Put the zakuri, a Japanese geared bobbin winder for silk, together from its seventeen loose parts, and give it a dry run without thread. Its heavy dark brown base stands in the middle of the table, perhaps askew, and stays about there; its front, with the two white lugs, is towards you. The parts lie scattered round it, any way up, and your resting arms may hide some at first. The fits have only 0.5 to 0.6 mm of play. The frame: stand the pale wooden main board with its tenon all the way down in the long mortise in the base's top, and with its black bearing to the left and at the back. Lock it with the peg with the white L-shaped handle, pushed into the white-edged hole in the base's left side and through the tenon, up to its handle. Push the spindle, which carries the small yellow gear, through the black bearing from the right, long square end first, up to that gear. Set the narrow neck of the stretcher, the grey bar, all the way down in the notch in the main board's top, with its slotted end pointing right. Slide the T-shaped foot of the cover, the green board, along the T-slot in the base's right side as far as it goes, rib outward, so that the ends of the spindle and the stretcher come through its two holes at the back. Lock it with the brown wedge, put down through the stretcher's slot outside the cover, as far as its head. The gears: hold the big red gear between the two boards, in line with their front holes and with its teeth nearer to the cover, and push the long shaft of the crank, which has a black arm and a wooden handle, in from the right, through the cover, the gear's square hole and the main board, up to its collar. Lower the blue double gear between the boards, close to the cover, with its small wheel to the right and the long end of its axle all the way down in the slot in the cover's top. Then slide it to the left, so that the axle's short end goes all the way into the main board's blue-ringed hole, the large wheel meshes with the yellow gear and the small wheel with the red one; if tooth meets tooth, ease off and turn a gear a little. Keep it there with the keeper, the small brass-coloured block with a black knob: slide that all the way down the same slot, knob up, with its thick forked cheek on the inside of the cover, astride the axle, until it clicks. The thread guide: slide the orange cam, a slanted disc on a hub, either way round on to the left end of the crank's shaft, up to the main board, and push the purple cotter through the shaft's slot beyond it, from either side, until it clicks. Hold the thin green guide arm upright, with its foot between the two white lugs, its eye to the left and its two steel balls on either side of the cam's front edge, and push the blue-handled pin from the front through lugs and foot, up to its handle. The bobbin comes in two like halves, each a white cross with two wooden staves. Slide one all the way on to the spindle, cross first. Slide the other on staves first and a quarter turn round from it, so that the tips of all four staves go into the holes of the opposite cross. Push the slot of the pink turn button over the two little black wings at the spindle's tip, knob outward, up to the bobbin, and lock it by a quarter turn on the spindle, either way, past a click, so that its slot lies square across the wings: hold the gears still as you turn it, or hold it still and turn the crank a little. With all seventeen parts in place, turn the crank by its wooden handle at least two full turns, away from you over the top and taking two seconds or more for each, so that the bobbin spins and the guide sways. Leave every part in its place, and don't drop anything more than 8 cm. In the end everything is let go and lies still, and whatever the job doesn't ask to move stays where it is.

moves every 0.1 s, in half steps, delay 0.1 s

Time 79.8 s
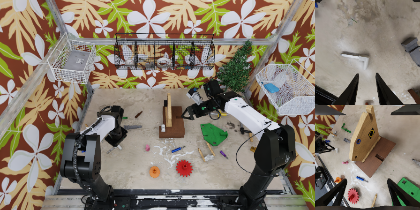C550 R540673380445580524575534557091 L447708356497600506561497580034

L512492493495506491500
L510488497498506494500
L507488499499504496500
L507488499499504496500
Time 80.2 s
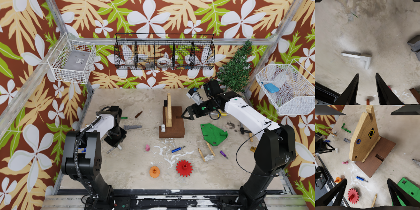C550 R540673380445580524575534557091 L447709354500600502561498579034

L506490501
L504492502
L503496500
L501496502
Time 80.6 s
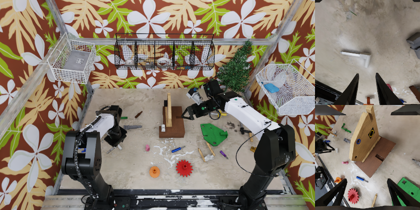C550 R540673380445580524575534557091 L448708354502600502562498578034

hold
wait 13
L500518503503516500500
L501536507504532499500
L500548503504530499500
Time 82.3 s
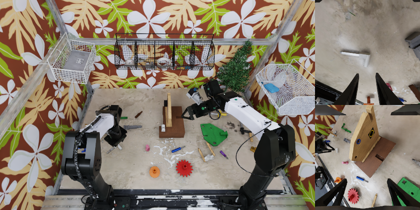C550 R540673380445580524575534557091 L448708355502600503564496576034

L500558497500522500500
L500560490497512500500
L500562490494506499500
L500552487492504499500
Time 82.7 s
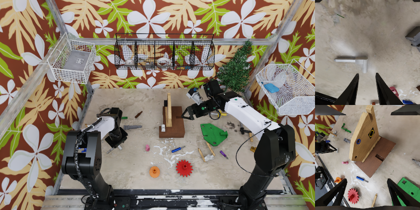C550 R540673380445580524575534557091 L448713355503600505572494570034

L500538490494502499500
L498528491
L498524488494502499500
L500524487494502499500
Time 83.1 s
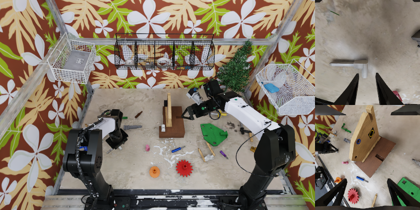C550 R540673380445580524575534557091 L448715356503600505572494569034

L499524486492502499500
L500522487492500499500
L500516490
L499506496
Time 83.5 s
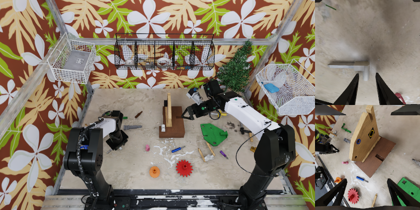C550 R540673380445580524575534557091 L448718354503600503573496569034

hold
hold
L500500500500500500467
L500500500500500500467
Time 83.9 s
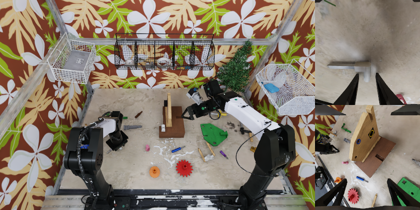C550 R540673380445580524575534557091 L448718354503600502572497569024

L500500500500500500487
L500500500500500500488
L500500500500500500488
L500500500500500500488
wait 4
L499482493497500500490
L499464486494500499490
L501434502502488496490
L504406525513476494490
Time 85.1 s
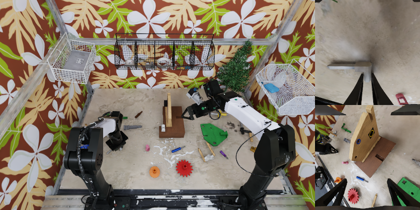C550 R540673380445580524575534557091 L448718352503600499572498569014

L502438532519474495490
L499486524519474495490
L496530498505482496490
L498546488497488497490
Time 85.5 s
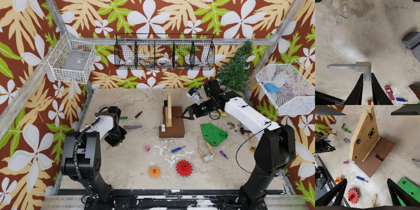C550 R540673380445580524575534557091 L448711356505600507566492575014

L500528497499492498490
L501514504502494499490
L501502507504494499490
L501500504503494500490
